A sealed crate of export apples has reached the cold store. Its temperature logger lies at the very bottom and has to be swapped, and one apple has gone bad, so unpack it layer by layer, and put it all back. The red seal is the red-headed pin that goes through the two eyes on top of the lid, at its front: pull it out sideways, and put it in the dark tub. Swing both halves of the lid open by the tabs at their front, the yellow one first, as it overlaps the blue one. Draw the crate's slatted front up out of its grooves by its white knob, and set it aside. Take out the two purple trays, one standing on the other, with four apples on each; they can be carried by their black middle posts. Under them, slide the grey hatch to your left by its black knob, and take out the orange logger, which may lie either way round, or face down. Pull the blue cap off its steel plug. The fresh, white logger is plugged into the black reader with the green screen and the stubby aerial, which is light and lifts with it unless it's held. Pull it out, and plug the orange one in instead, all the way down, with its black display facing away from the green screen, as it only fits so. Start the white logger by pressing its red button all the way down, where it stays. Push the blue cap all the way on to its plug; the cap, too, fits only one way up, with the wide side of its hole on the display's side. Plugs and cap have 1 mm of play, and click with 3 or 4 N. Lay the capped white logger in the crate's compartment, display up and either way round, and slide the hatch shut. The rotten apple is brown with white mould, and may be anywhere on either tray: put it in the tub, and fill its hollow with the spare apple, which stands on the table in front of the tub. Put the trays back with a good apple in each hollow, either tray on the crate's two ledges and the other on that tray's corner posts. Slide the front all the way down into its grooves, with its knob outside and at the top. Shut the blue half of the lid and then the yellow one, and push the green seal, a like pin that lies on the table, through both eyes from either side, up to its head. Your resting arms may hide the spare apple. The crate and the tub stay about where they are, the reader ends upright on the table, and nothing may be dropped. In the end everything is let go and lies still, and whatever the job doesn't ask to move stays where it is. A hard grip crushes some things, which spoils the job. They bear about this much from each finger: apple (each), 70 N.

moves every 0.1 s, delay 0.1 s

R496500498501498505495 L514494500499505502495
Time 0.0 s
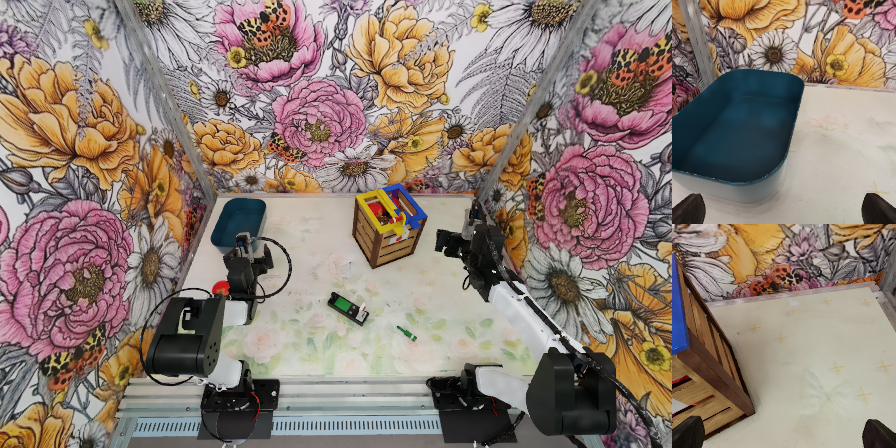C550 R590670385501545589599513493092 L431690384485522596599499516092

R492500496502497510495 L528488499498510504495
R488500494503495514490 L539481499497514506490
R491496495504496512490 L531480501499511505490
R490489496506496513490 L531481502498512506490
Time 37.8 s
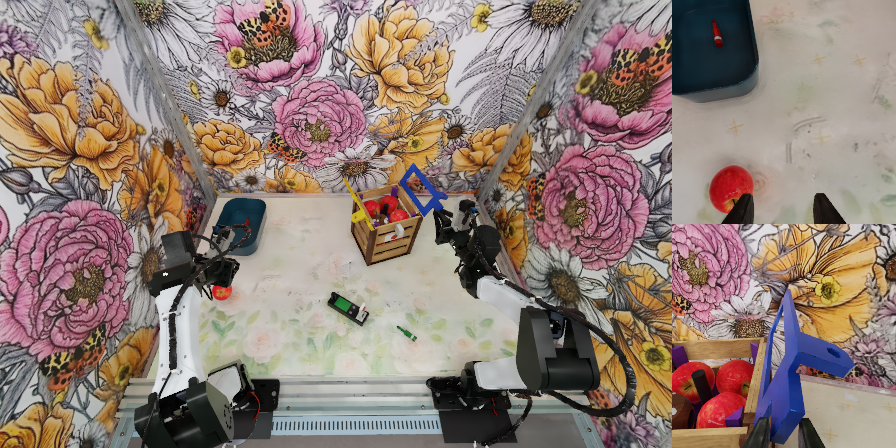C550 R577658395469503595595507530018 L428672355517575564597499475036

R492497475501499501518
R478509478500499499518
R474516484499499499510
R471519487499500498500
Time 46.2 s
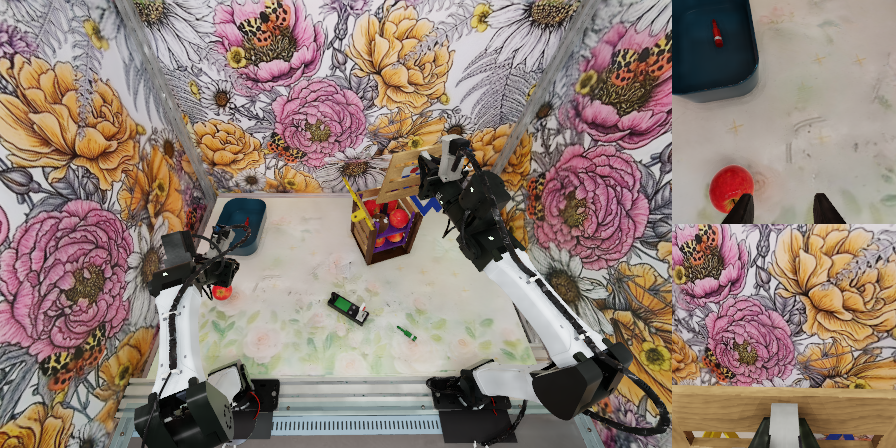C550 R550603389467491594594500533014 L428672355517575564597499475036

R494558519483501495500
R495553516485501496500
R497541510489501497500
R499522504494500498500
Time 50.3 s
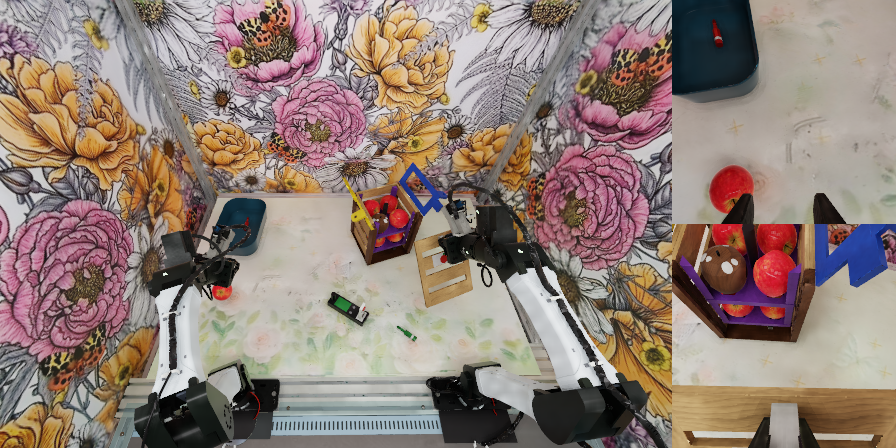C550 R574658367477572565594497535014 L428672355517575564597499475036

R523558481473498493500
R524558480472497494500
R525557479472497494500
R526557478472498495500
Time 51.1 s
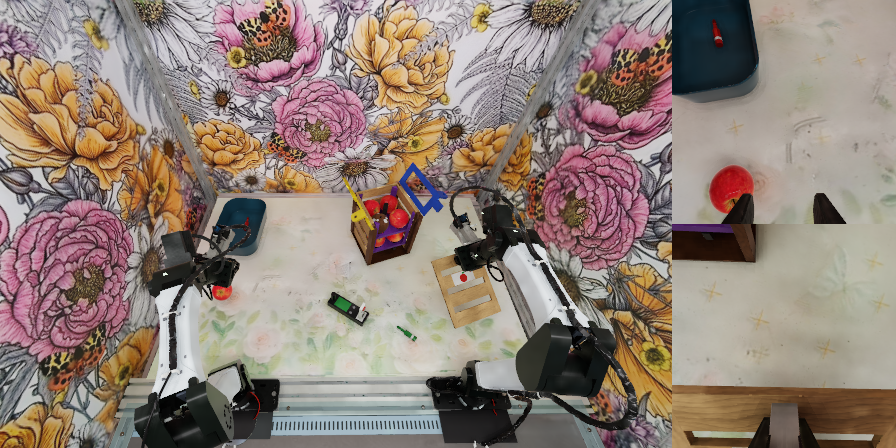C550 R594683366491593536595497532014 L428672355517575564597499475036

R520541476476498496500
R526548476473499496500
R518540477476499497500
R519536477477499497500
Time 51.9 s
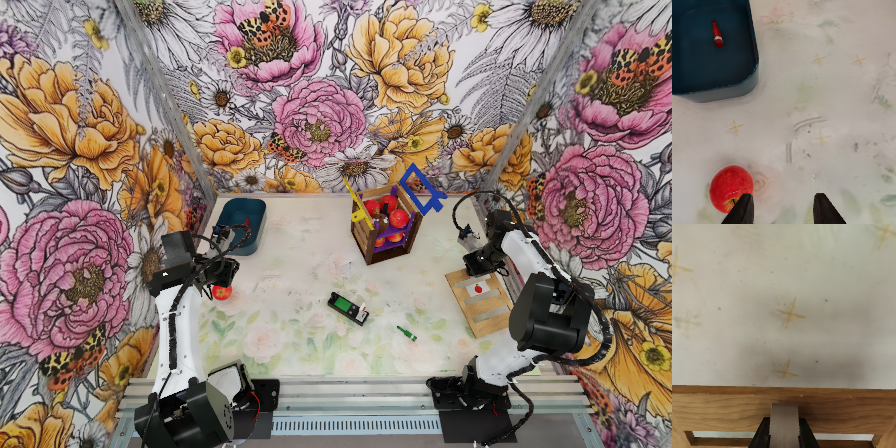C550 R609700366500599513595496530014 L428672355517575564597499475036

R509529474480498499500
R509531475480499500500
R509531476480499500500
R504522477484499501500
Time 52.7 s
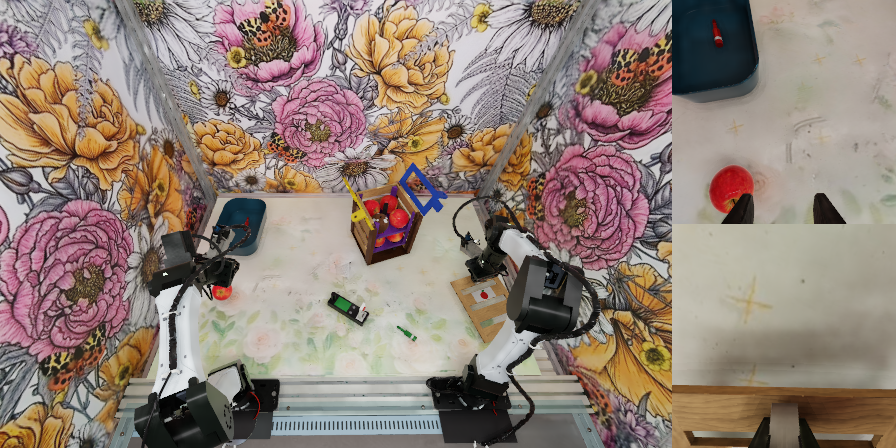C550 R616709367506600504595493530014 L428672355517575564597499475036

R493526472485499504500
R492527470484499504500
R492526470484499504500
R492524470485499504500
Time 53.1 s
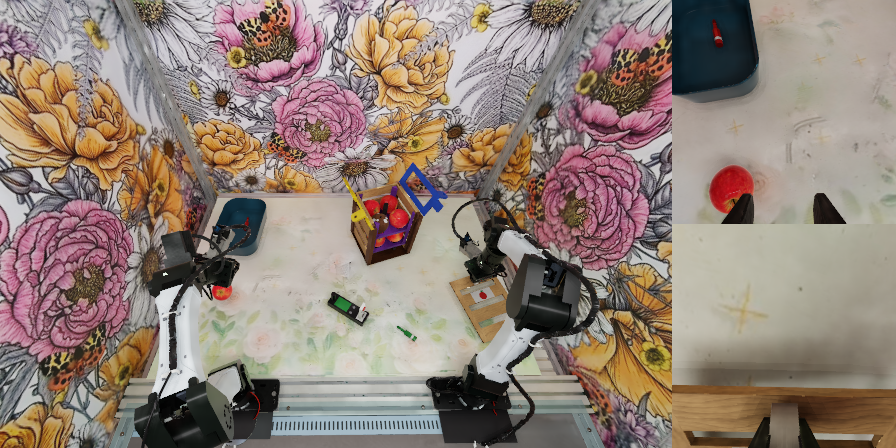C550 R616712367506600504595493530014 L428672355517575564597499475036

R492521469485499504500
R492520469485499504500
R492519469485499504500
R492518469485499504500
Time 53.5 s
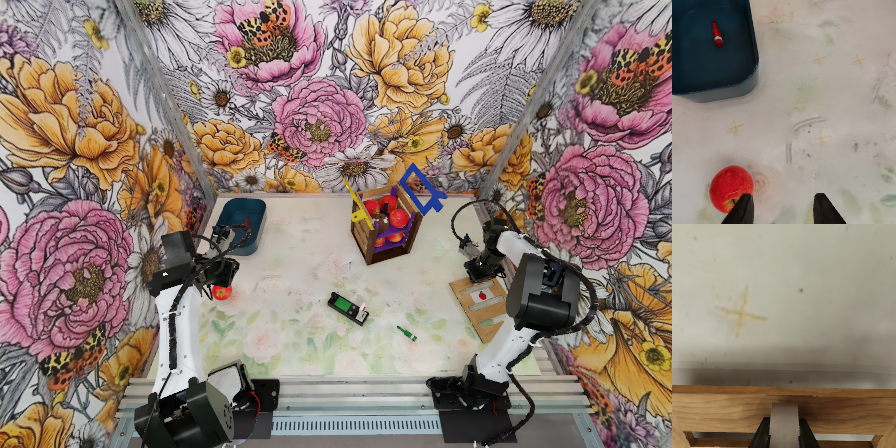C550 R616713367506600504595493530014 L428672355517575564597499475036

R492518469485499504500
R493516473486499504500
R494509479489499503500
R496503486493499502500
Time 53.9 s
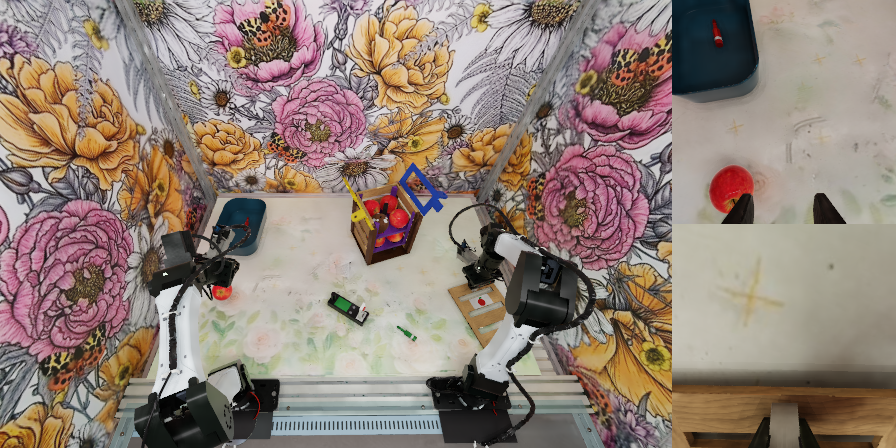C550 R615717363504600496595497531014 L428672355517575564597499475036

R497498491496500501500
R499498494
R499498497
R500498499
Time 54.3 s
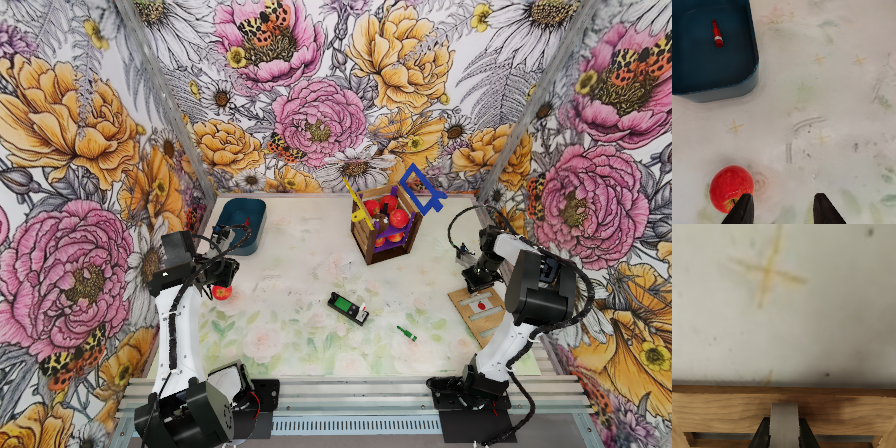C550 R614718360503600491595500532014 L428672355517575564597499475036

R500498501
R500498501
R500498502
R500498502
R500498502
R500498502
R500498502
R500498502
R501499502
R501498502
R500498502
R500499502
R500499502501500500519
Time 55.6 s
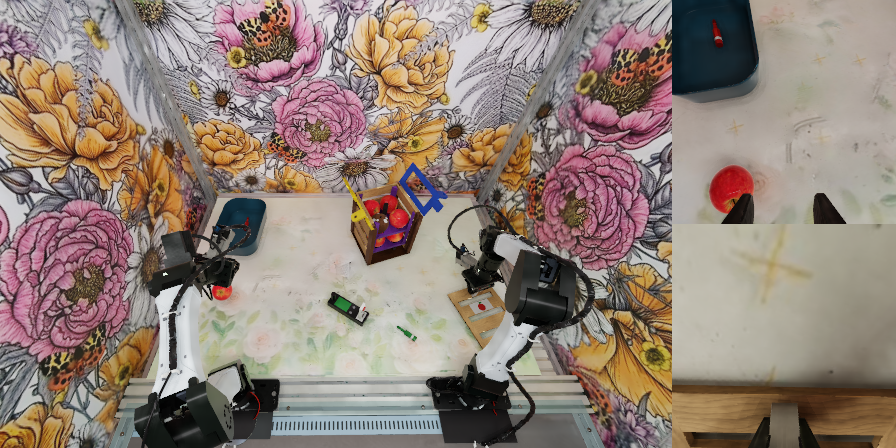C550 R614718360503599490595500532014 L428672355517575564597499475036

R501499502501500500519
R500499502501500500512
R500499502
R500499502
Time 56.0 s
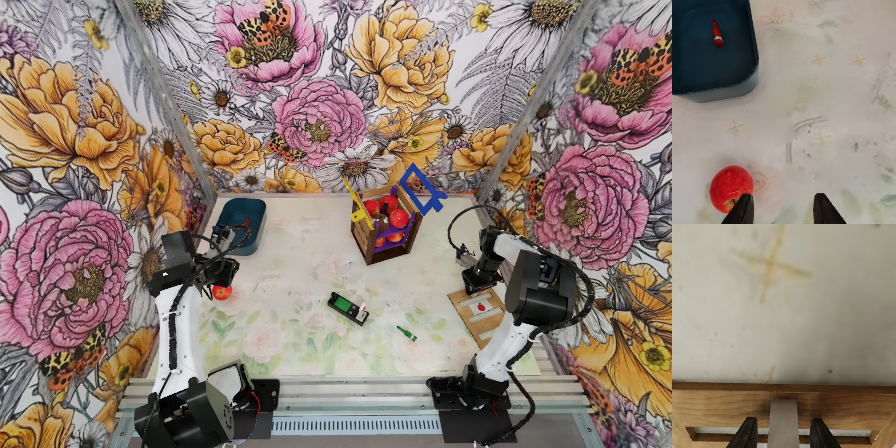C550 R614718359503599490595500532032 L428672355517575564597499475036

R500499502
R496479503502499500500
R491459504504498501500
R478457507508495501500
R465467507510492502500
R455482505509490504500
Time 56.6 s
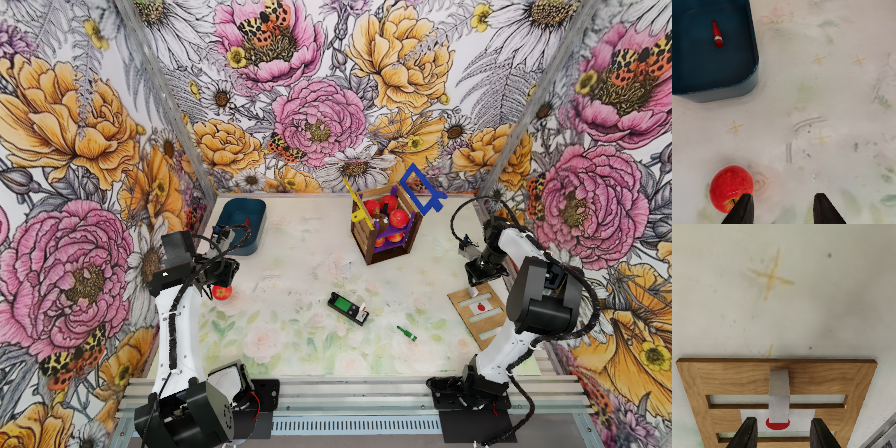C550 R612706363505600499594495534032 L428672355517575564597499475036

R453492505508491506500
R455496506509492506500
R455494509511492505500
R468497509509495504500
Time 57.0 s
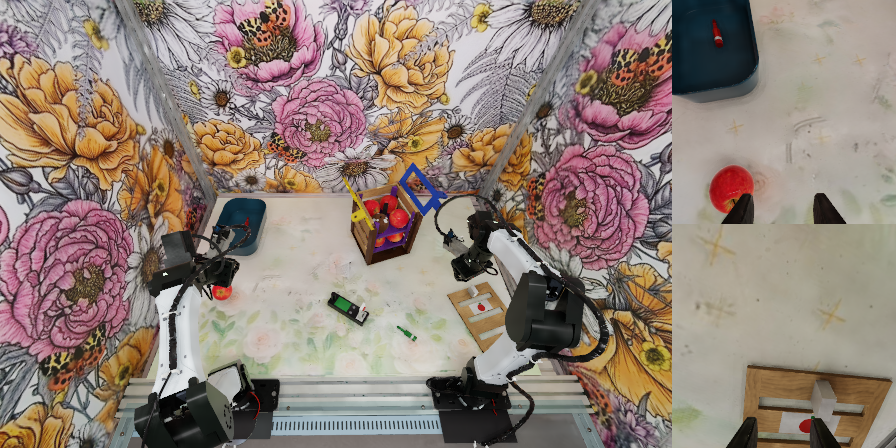C550 R598700364502600509589494545032 L428672355517575564597499475036

R469495512510495504500
R467495514511496505500
R460492515512495505500
R468494512510496505500
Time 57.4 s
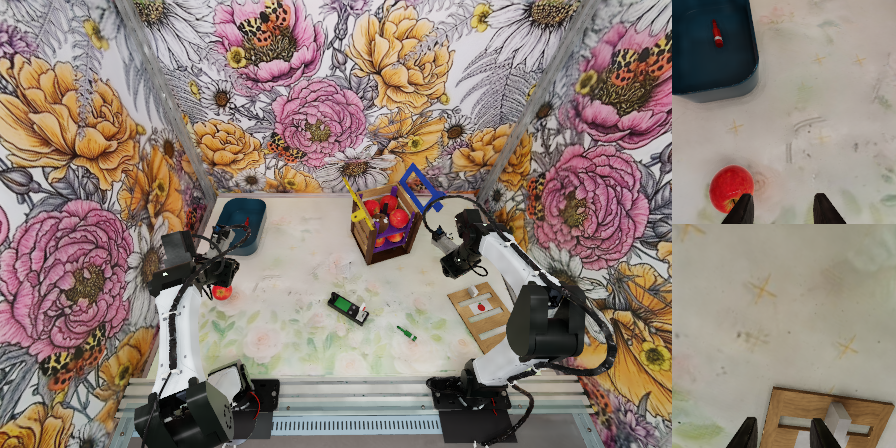C550 R586696367499598520586491551032 L428672355517575564597499475036

R469492515510497505500
R468491516510498505500
R462487519512498505500
R469489517510498504500
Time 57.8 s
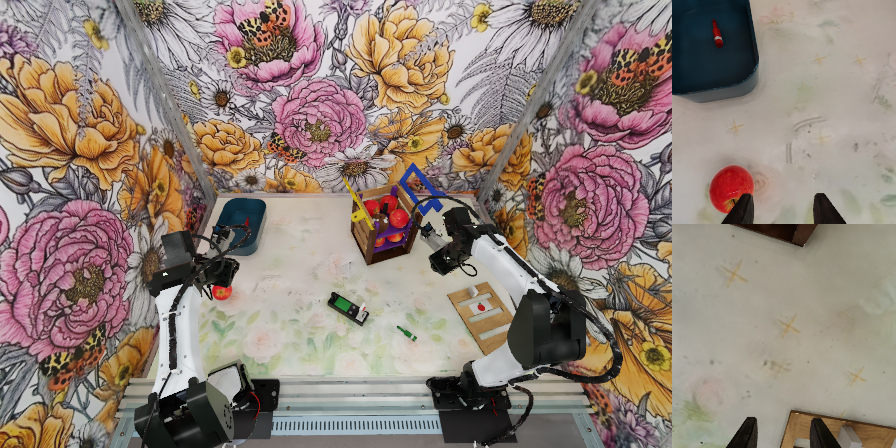C550 R578693369495596527584489553032 L428672355517575564597499475036

R471483521512501505500
R471478525513502505500
R466474529515503506500
R471479525512502505500
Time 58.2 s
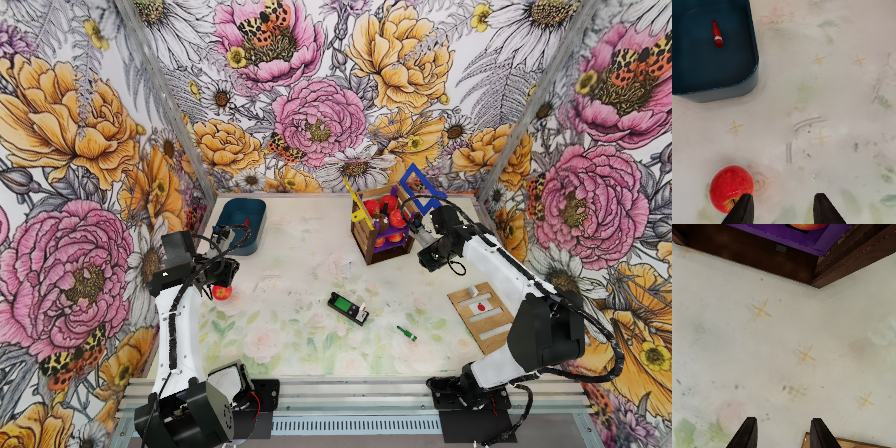C550 R567688373490593536583487554032 L428672355517575564597499475036

R469475530513504507500
R466470536514506509500
R462461547516509512500
R461459553516510515500
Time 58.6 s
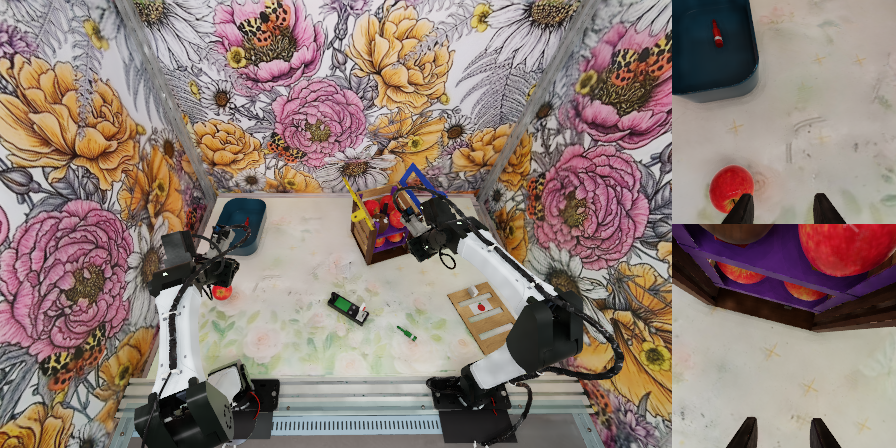C550 R559679379486588546585487551032 L428672355517575564597499475036

R468460556515514517500
R472460557514515519500
R478476549510512515500
R482492540507508511500
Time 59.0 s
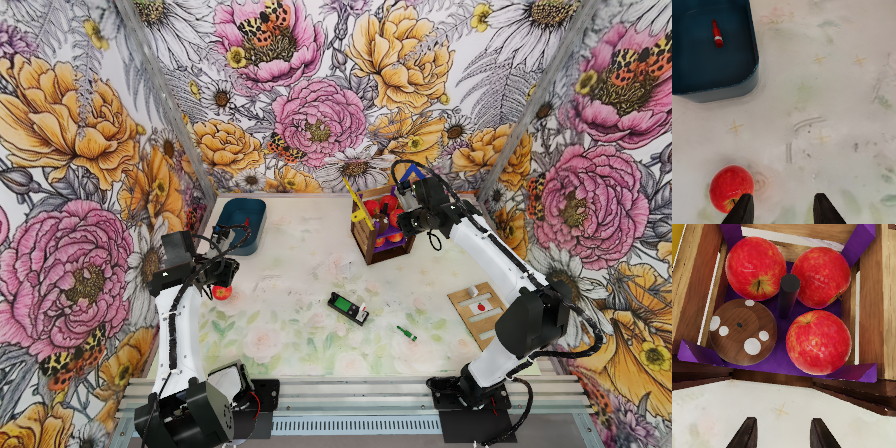C550 R549663395479576562592495538032 L428672355517575564597499475036

R486506530504505506500
R488510525503503504500
R489507524504503504500
R489503524505502504500
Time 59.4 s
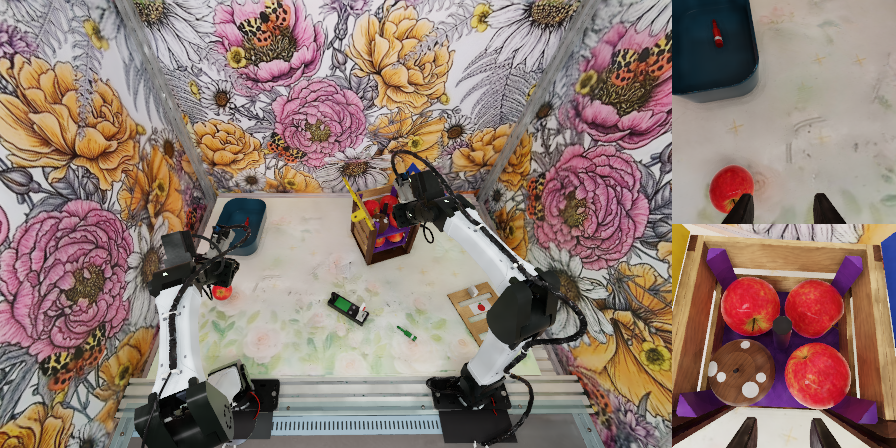C550 R548664399479575562594498534032 L428672355517575564597499475036

R489502524505502503500
R489503524505501503500
R489504523505501503500
R490505519504501502500
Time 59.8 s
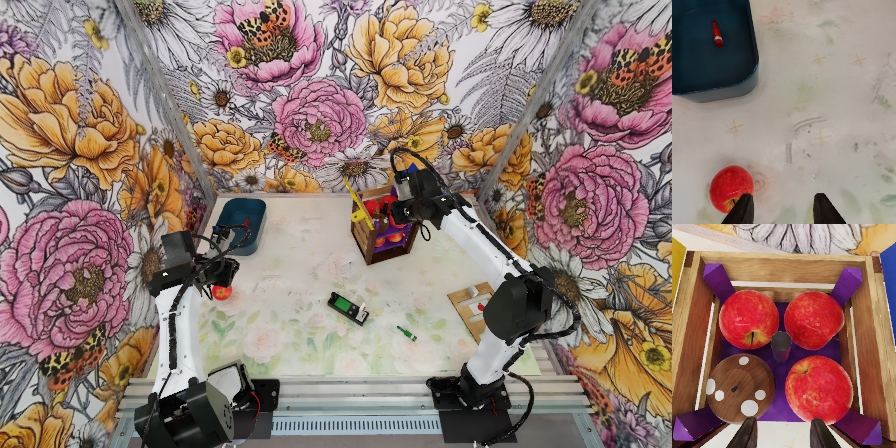C550 R547665402478574563594500533032 L428672355517575564597499475036

R491503517504501502500
R492502515504500502500
R492502515504500502500
R492502514504500502500
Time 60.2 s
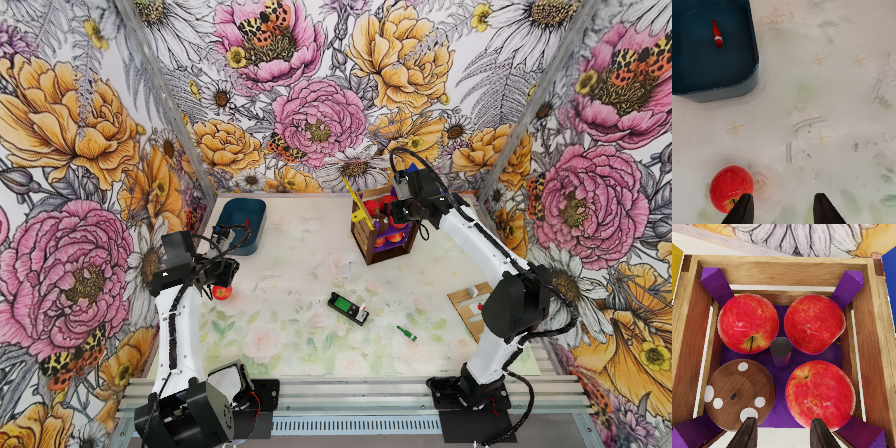C550 R546665403478574564595500532032 L428672355517575564597499475036

R493503514503500501500
R493502512503500501500
R495501508
R498499504
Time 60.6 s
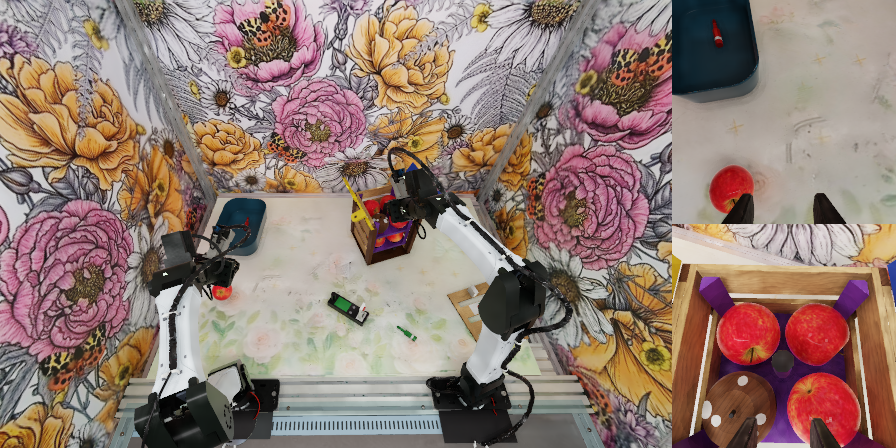C550 R545666406477573565595500533032 L428672355517575564597499475036

R500498502
hold
hold
R501501499
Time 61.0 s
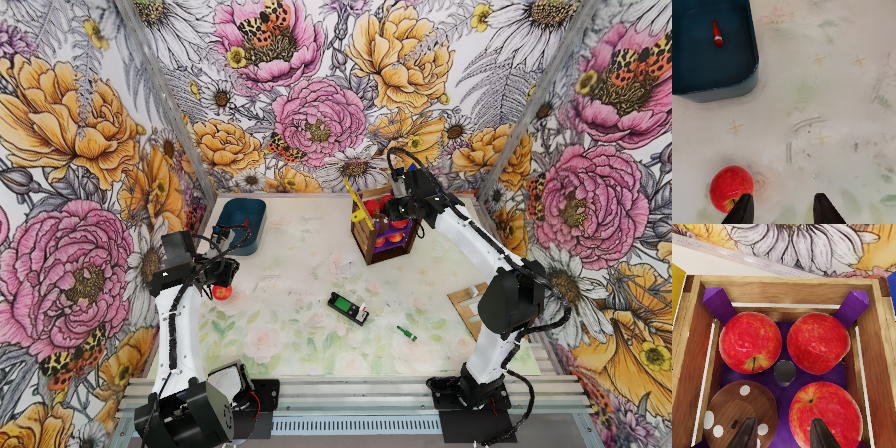C550 R544666407477571566595500532032 L428672355517575564597499475036

R501501499
R501501499
R501501499
R501501499
R501501499
R501501499
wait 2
R501501498
R500501499
R498507506
R496512513
R494518520
R492520524
R491517524
R491511522503499502500
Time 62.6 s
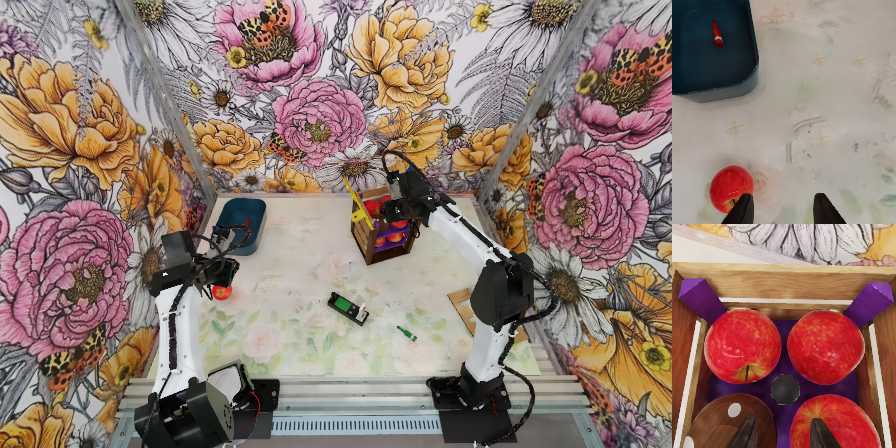C550 R543674411479574564595500532032 L428672355517575564597499475036

R492506519504499502500
R494504513503499502500
R495503508
R496502505501499501495
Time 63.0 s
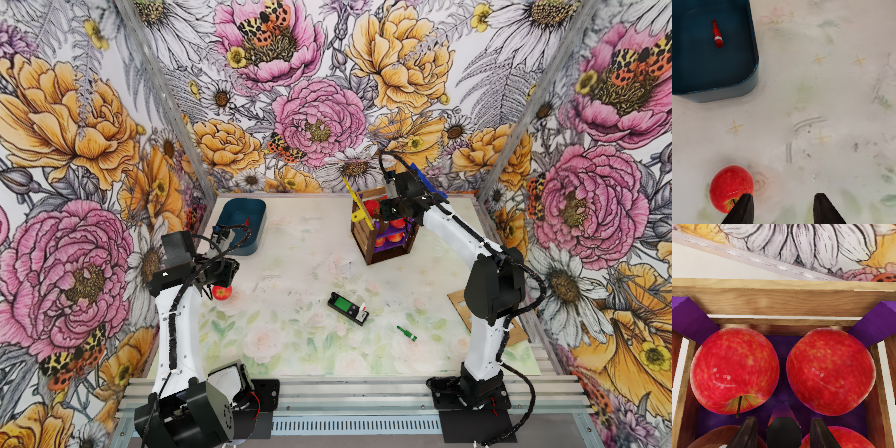C550 R541675415478572565595500532032 L428672355517575564597499475036

R497501505501499501495
R497501505501499501490
R497501504501499501490
R497500504501499501490
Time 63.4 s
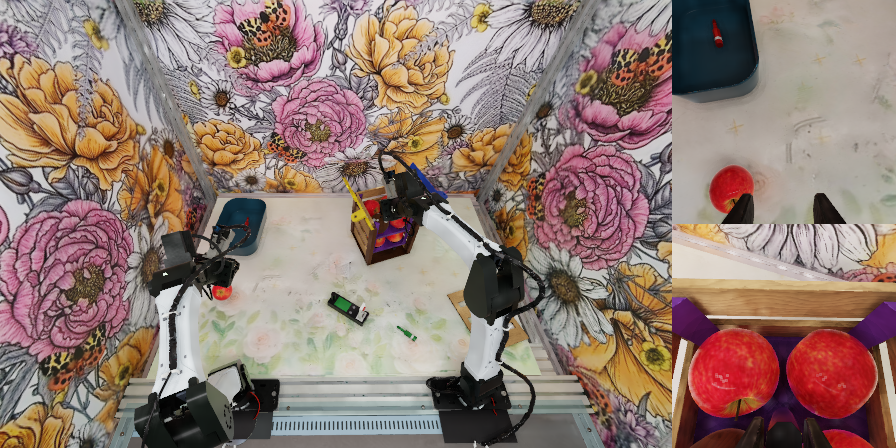C550 R541676415478573565595500532022 L428672355517575564597499475036

R497498503501499501491
R498497502501499501492
R498498502501499501492
R498497502501499501495
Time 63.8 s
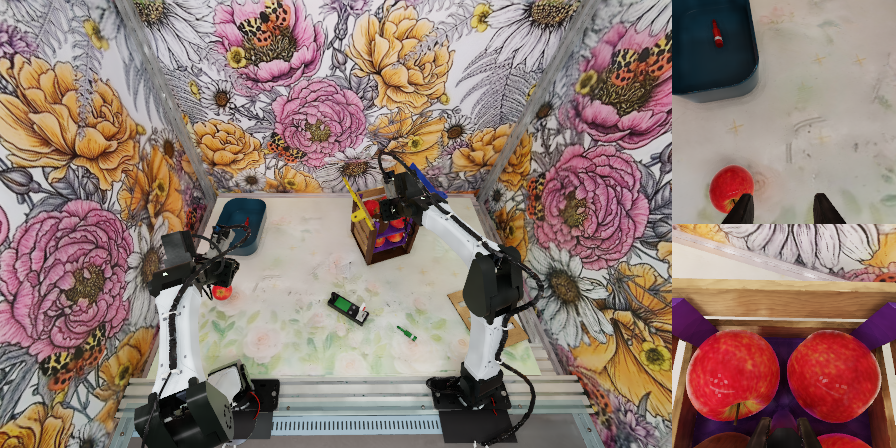C550 R541676416478573565595500532016 L428672355517575564597499475036

R498497502501499501505
R498492502
R498487502
R498482501
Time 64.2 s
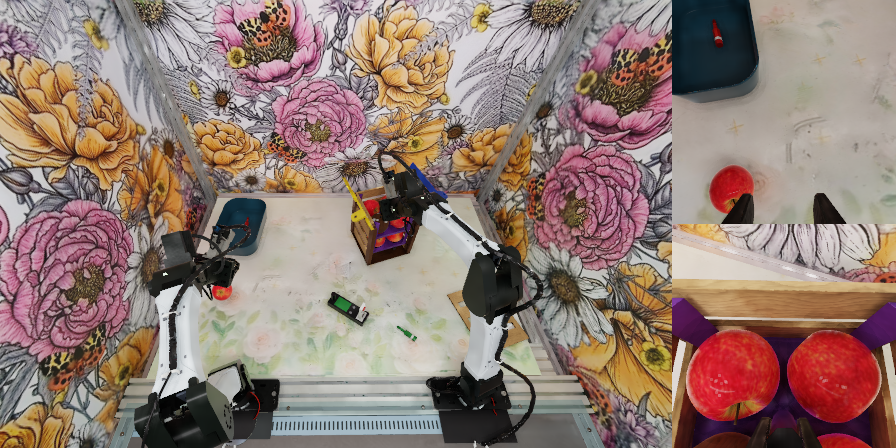C550 R541676416478573565595500532016 L428672355517575564597499475036

R499477501
R499477500
R499478499504500501500
R500479499505500501500
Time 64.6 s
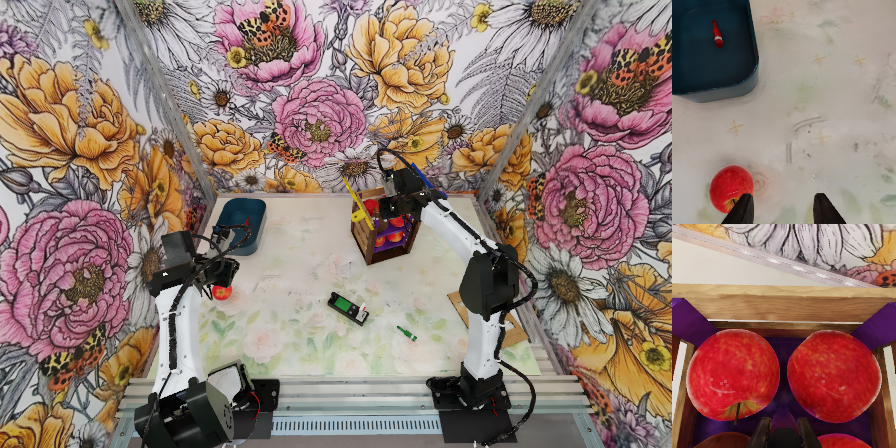C550 R541676416478575563595500533016 L428672355517575564597499475036

R500479499505500501500
R500479500505500502500
R500479500505500502500
R500479500505500501500
R500479499504500501500
R500480500504500501500
R500480500504500502500
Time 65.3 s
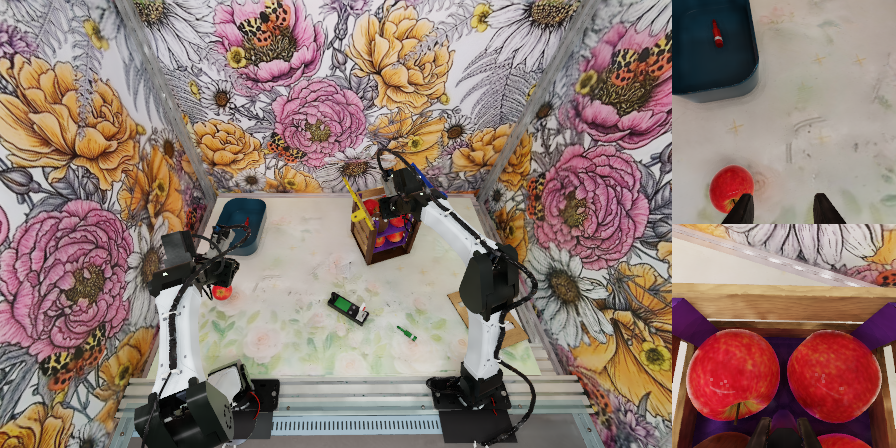C550 R541675416478575562594500533016 L428672355517575564597499475036

R500481501505500502500
R500482502505500502500
R500482502505500502500
R499484502505501501500
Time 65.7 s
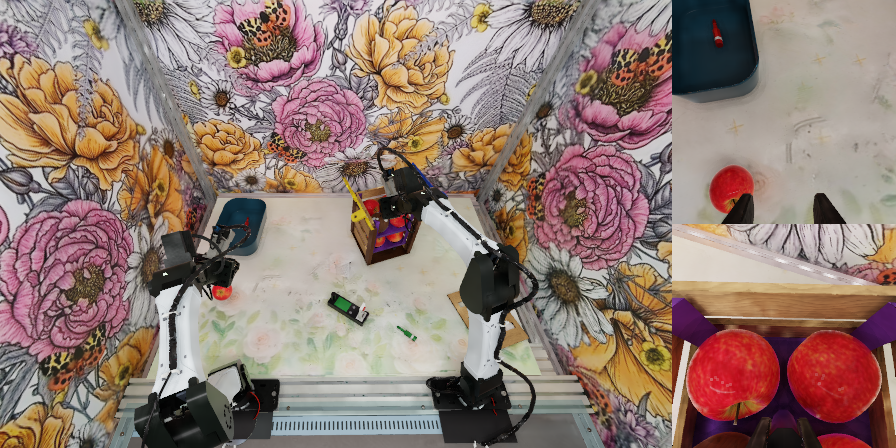C550 R541674415478575562594500533016 L428672355517575564597499475036

R499488503504500501500
R500493504503501501500
R500497505
R499500504
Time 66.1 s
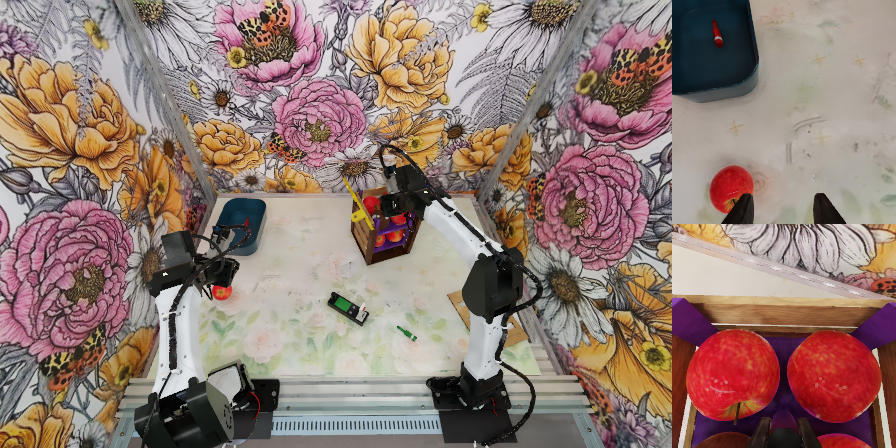C550 R541671415477573564594500533016 L428672355517575564597499475036

R499500504
R503500495
R506501485
R510502471
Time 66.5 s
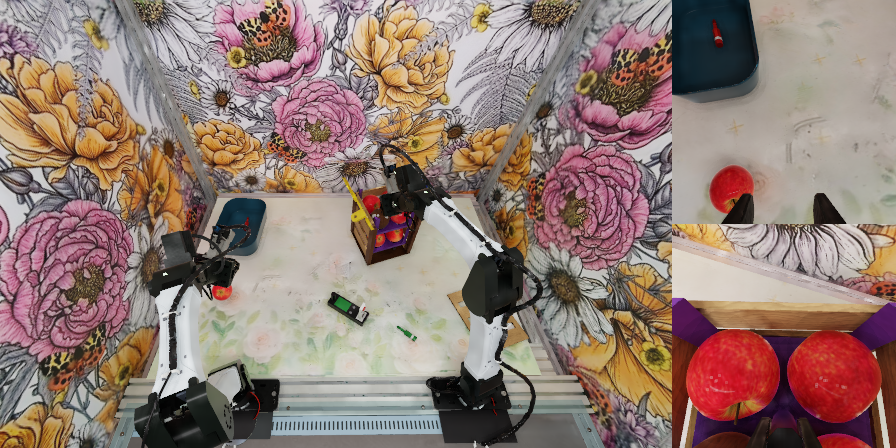C550 R541670415477572566594501533016 L428672355517575564597499475036

R514504460
R515506456
R515508457
R511510469
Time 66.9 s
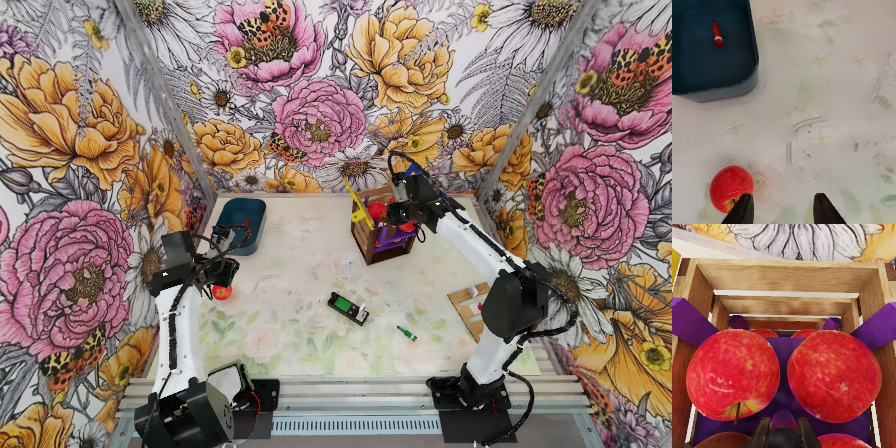C550 R546668403476571566594501533016 L428672355517575564597499475036

R510513470
R511515467
R509519470497500498500
R511518466496500498500
